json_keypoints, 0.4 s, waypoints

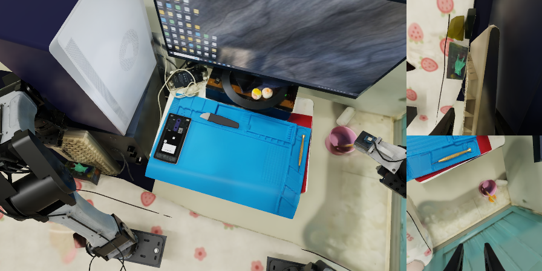R 281 -336 224, 39 -2 -92, 83 -43 36, 26. L 250 514 65, -3 12 -99, 99 14 -2, 44. Camera 43 39 807, 37 7 -93, 19 -98 0
{"right": {"points": [234.3, -333.0, 334.5, 262.1, -325.9, 215.7, 300.1, -345.6, 232.3]}, "left": {"points": [253.7, 499.4, 184.4, 281.4, 518.6, 64.8, 218.0, 509.4, 65.8]}}

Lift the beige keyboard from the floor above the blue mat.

{"right": {"points": [234.5, -333.0, 334.3, 261.9, -325.8, 215.4, 300.4, -345.8, 232.2]}, "left": {"points": [255.0, 499.6, 187.4, 261.3, 514.6, 68.1, 241.5, 511.9, 68.4]}}
